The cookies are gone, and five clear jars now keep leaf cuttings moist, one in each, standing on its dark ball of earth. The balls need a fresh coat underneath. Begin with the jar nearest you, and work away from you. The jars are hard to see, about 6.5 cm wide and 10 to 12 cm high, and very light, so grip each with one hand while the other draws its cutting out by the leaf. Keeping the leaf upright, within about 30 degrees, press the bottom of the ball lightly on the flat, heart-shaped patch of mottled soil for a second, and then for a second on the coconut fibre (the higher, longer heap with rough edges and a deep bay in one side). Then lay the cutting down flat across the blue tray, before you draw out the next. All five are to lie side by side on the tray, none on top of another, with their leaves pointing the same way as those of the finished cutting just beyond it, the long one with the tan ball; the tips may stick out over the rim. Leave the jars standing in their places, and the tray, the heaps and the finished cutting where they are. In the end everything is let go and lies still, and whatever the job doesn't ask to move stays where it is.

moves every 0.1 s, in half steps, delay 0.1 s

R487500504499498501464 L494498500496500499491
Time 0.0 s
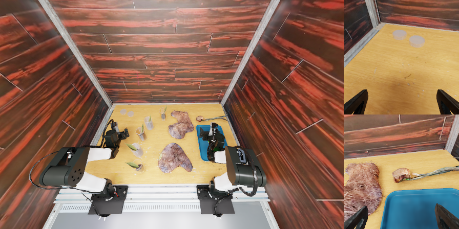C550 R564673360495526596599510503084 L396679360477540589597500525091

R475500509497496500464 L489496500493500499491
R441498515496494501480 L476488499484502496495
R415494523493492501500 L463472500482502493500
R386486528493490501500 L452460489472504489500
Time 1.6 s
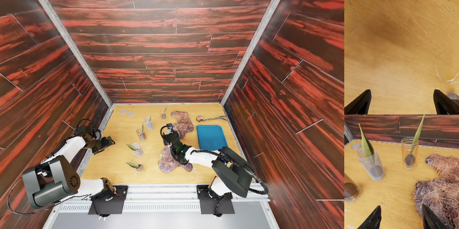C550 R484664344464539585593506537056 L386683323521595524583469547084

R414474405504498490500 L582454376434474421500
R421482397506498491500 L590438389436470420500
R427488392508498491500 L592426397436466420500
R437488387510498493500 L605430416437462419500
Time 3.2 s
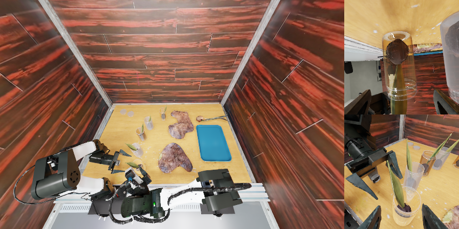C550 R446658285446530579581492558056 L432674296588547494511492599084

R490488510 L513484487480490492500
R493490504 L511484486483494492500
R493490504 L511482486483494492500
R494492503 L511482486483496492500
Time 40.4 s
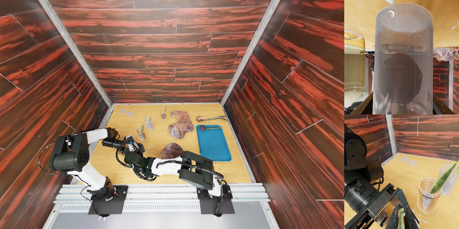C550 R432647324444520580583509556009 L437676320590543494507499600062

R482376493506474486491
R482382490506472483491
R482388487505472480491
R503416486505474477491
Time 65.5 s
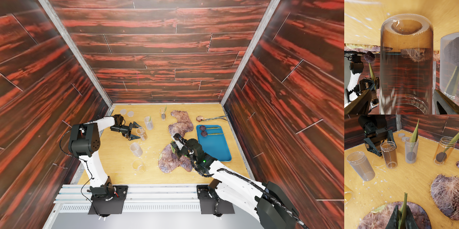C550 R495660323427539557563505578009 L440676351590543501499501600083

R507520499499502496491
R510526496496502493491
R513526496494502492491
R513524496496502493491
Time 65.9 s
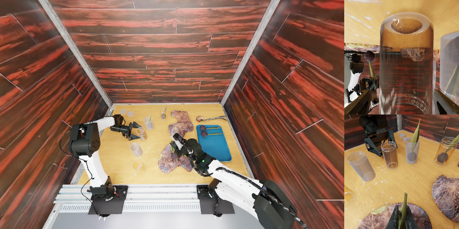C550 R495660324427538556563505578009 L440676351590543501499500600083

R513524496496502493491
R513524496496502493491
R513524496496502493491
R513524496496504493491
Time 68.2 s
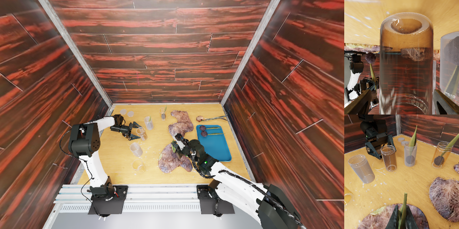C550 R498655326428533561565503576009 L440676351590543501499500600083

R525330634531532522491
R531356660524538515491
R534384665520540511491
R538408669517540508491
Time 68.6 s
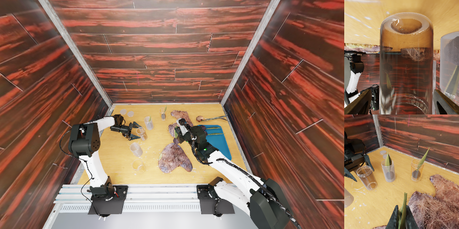C550 R504643349441530574579502562009 L440676351590543501499500600083

R540418671518540510491
R537424651520534511491
R531424631523528511491
R519420595527518512491
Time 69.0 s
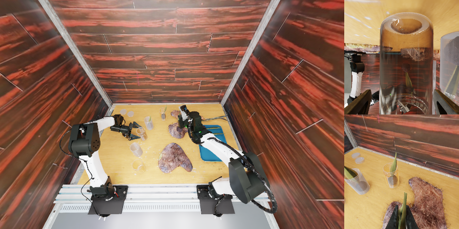C550 R510646372456536582588501547009 L440676351590543501499500600083

R509414571528512514491
R502410544530506515491
R496402533530504515491
R493398527533502515491
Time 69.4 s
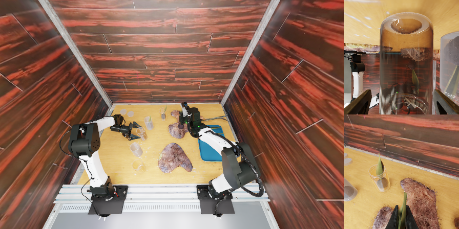C550 R513648378460538583590500543009 L440676351590543501499500600083

R492398526533502515491
R493402524530502515491
R493402524530502515491
R493408521528502514491
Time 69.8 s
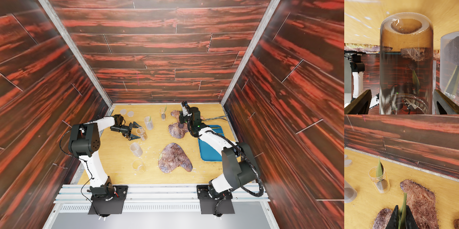C550 R512643380459533585590501543009 L440676351590543501499500600083

R496428516524502513491
R499452507517502508491
R500468503511502506491
R500478500509502503491
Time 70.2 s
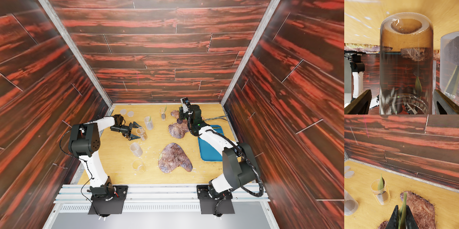C550 R512638381459526587590501543009 L440676351590543501499500600083

R501486499
R500490497
R499496496
R499498496
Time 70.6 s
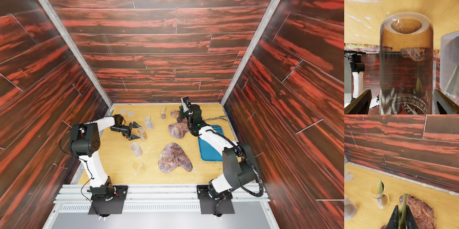C550 R512636382459523588591501542009 L440676351590543501499500600083

hold
hold
R501504499
R501506499
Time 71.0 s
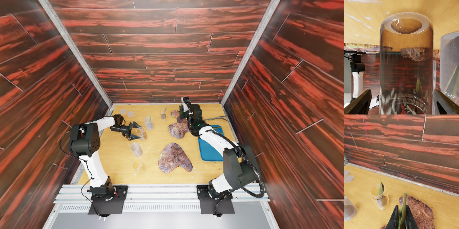C550 R512635382459522589591501542009 L440676351590543501499500600083

R501506499
R499506499
R499506499
R500506497
R501506499
R501506499
R499512499 L494498500
R499518499 L489498500
R499534499 L472492500
R500546500 L458488500
R500562500496500499491 L445486499
R501574501490500496491 L438488492
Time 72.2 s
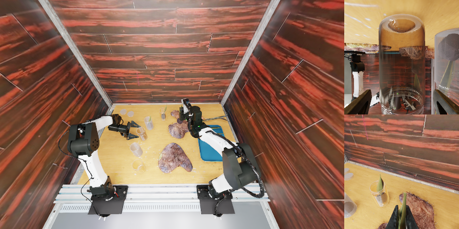C550 R513640380459524588591501542009 L434674353591542504497497600083

R501580501486500494491 L442488493493504501500
R501586499479500493491 L448486499493506501500
R500572497482500493491 L466486523494506500500
R500560497483500494491 L483488543494506500500
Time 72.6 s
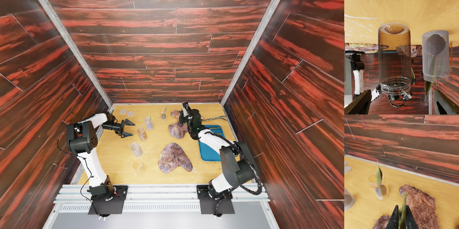C550 R513648379460530587591501541009 L424671358591542505497495600083

R501552499486500494491 L506492568494504500500
R500548500486500494491 L525496583494504500500
R500544500487500496491 L540502582492502500500
R499542501489500497491 L556506572487502499500
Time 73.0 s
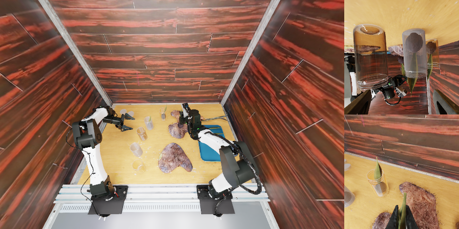C550 R513649379460532586591501541009 L425670371590543506499490599083

R500540503490500496491 L558512543482498496500
R500538503490500496491 L555514529480496497500
R500534503491500497491 L545516514482496496500
R500524500493500499491 L538516510486496497500
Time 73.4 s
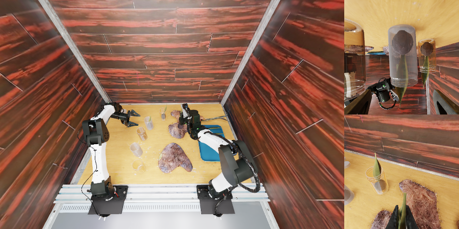C550 R513651379461534586591502541009 L434671377590544502500496600083

R499514501497498500491 L527514507490496499500
R497506503500498500491 L518512504491496497500
R499484504509498503491 L510508501493498499500
R496462504516500504491 L507502501
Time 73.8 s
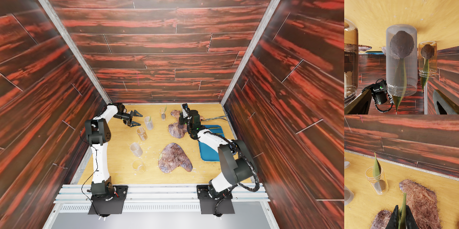C550 R513651379460533586591502541009 L436673378590544502499499600083

R504432504520502511491 L508502500
R514402503526506517491 L508502500
R544390498516518527491 L506500500
R573380494507530535491 L506500500
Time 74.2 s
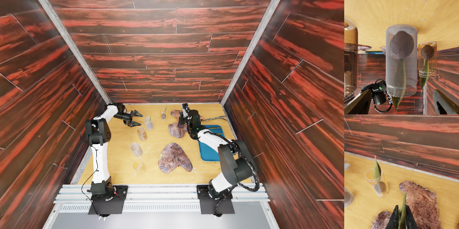C550 R514648380461530587592504540009 L437673378590544502498500600083

R616402488488548547491
R643436483469560554491
R660484472454566561491
R665518460445568564491
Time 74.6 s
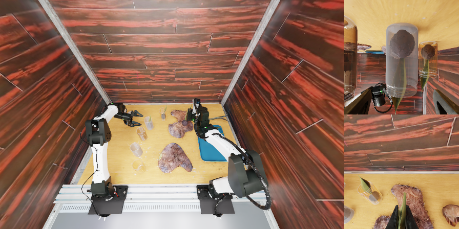C550 R538641378482537591595531506009 L437673378590543502498500600083

R661544445443566564491
R651552435441566563491
R638554422444562563491
R627552414447560563491
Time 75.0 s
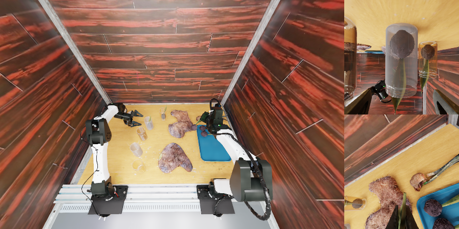C550 R563653370500560580580548464009 L437673378590543502498500600083

R617556404448560564491
R605560399448558564491
R585570402448554561491
R568582407448550558491
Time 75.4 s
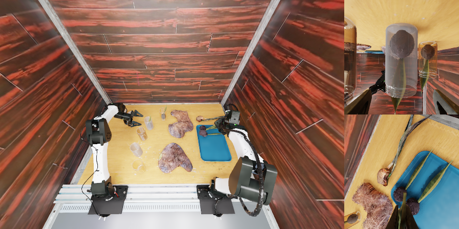C550 R586664355505580560546552428009 L437673378590543502498500600083

R539592423454544553491
R521592439461540548491
R502582460471532538491
R493576473476528533491
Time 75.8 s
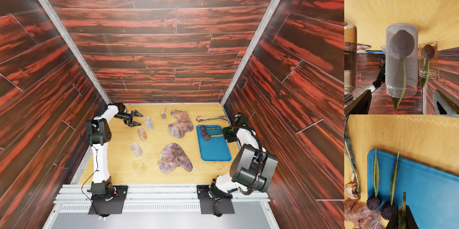C550 R593681344496592539516539409009 L437673378590543501498500600083

R487558482485520524491
R489542486489516517491
R493518493496510510491
R496502499500506508491
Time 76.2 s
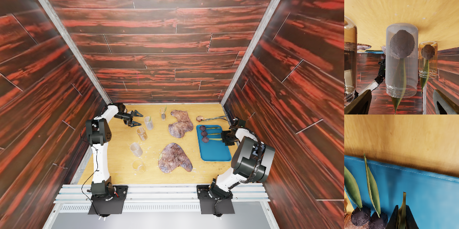C550 R592690342491595531505532405009 L437673378590543501498500600083

R496496499500504506491
R494496497500504506491
R494496497
R494496497
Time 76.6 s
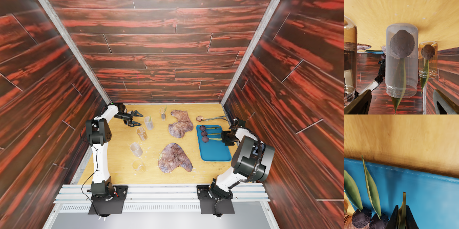C550 R592690342491594532503532405009 L437673378590543501498500600083

R494496497
R496496496
R497496497
R499496496
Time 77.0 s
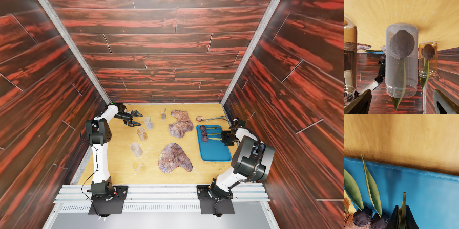C550 R592690342489594532502532405009 L437673378590543501498500600083

R499496499
hold
R501496501
R501496501
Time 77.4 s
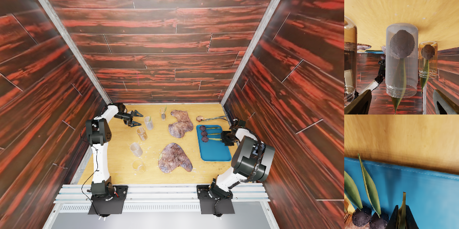C550 R591690342489594531502532405009 L437673378590543501498500600083

R501496501
R501496501
R501496501
R501496501
R501496501
R501496501
R501496501
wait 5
R500504503
R500508503
R499518504
R499526504
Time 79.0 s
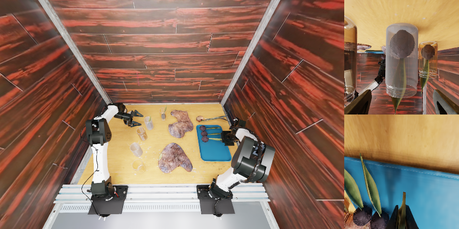C550 R592690342489594532502532405009 L437673378590543501498500600083

R497532503
R494538500
R494536500496498501527
R494532497496498501527
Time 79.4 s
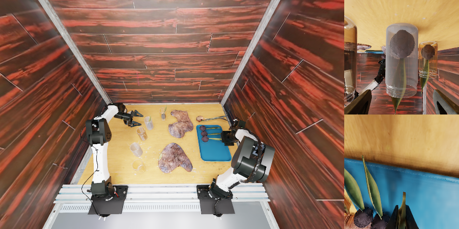C550 R592691343490594534502534406014 L437673378590543501498500600083

R496526496496500501521
R494522492494500503500
R497506486494500503500
R497488480494498503500
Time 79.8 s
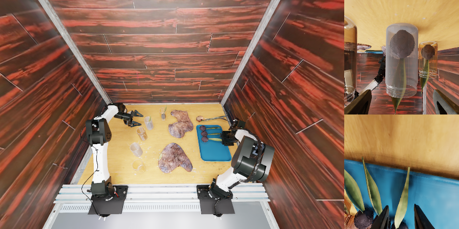C550 R592691343490593534502535406035 L437673378590543501498500600083

R500462475494496500500
R503436475497494497500
R497428497501484487500
R489438514503474480500
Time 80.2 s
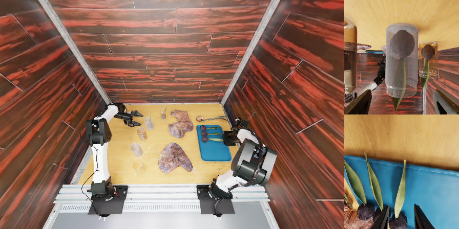C550 R593682341491593535502536407035 L437673378590543501498500600083

R469466546507458467500
R454484573510446456500
R439490600516438443500
R439484619526436436500
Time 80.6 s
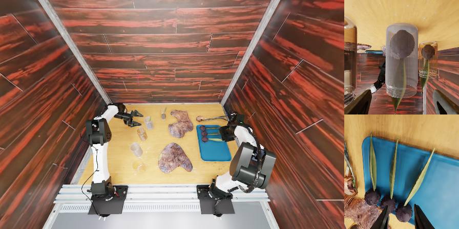C550 R584677349496592538530538412035 L437673378590543501498500600083

R430478631532438433524
R425474634535440433524
R412470627538444436513
R402464620540448439500
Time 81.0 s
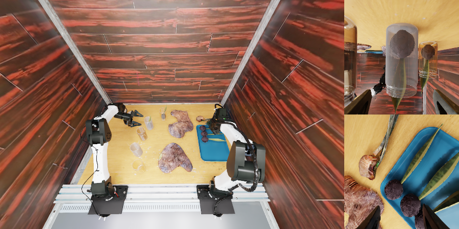C550 R568674366504585553567537436059 L437673378590543501498500600083

R392458607543454442500
R382452600545458446500
R376448586548462452500
R372444576548466454500
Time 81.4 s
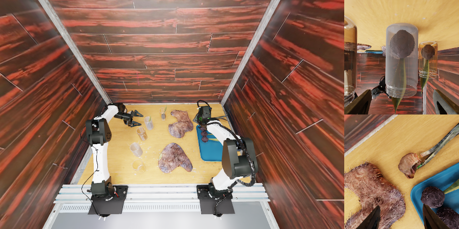C550 R546668378505572569589528464059 L437673378590543501498500600083

R366444559549470459500
R359446549548472463500
R355454534548476468500
R353460524546480473500
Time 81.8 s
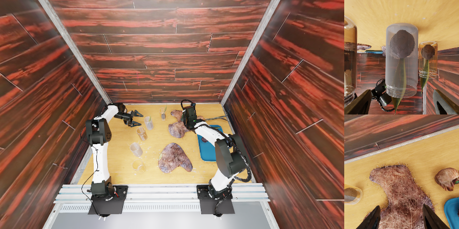C550 R522661383499556583598518489059 L437673378590543501498500600083

R353468507545484477500
R351472494544486481500
R353474479544488487500
R355474467544490490500
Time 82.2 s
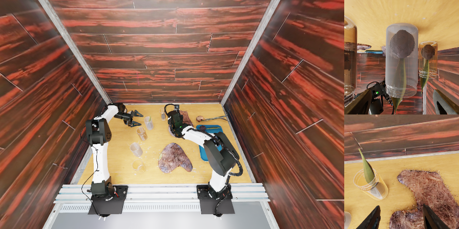C550 R496659379491541591599509506059 L437673378590543501498500600083

R362476452542492494500
R367478442541494495500
R378480436537496500500
R386484433535496501500
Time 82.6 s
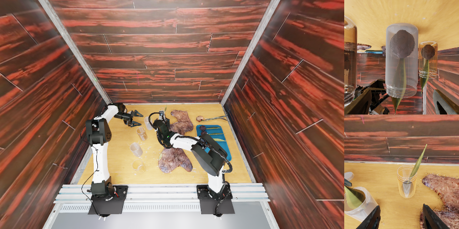C550 R470657366481525595598503519059 L437673378590543501498500600083

R408488454530500504500
R423492475526502505500
R451496510518506504500
R468502530514506503500
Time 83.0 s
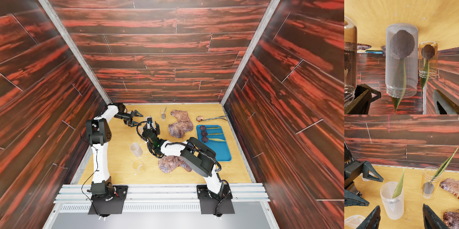C550 R457656361477516596597503523059 L437673378590543501498500600083

R482506533510506501500
R490512530506506500500
R495514520504506499500
R494516511
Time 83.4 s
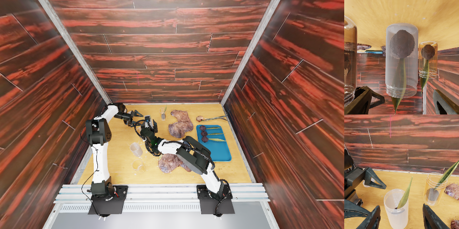C550 R456654365478513597598504522059 L437673378590543501498500600083

R496518507
R497522506
R497522506
R497522506
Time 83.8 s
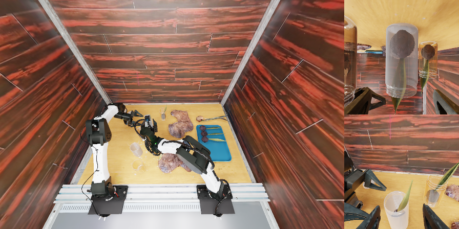C550 R455654365478512597598504521059 L437673378590543501498500600083

R499518504
R500506503
R499494501
R499490501
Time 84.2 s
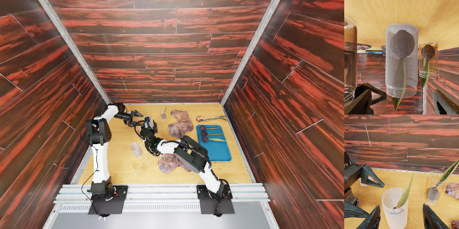C550 R455657366480512597598502520059 L437673378590543501498500600083

R499496499
hold
R499504499
R500506500
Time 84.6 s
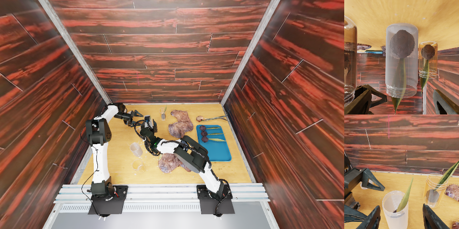C550 R455656366480511597598503520059 L437673378590543501498500600083

R500506500
R500506500
R499506499
R500506500
R500506500
R500504500
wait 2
R500504506 L500502506501498499500
R499506513 L503502511503498500500
R495508528 L516506518506496500500
R492508545 L528508522506494500500
R492506559 L548514517501496499500
R491508567 L559508508
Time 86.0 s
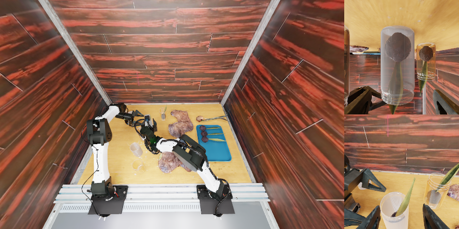C550 R455658372481512598598503519059 L441676379590544502497500600083

R488508558 L558496501503500497500
R488508547 L549486495
R489504528 L530470501507498499500
R490500516 L514460506510498499500
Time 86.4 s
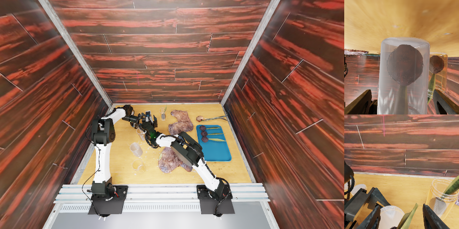C550 R454660381482512598598503518059 L450681377590544499499504600083

R493496507500496500460 L506464508508498497474
R493494504500496500460 L500466506507498499474
R496496504500496500460 L500466506507498499485
R496496504500498500480 L500466506507498499494
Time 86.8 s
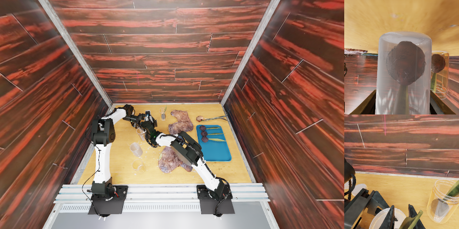C550 R453660381479512597598503520012 L450681378590544499499503600063

R501498504500500500488 L500466503507498499494
R501498504500500500492 L500466503507498499494
R501498504500500500492 L500470503507500499504
R501502501499500499492 L500476503
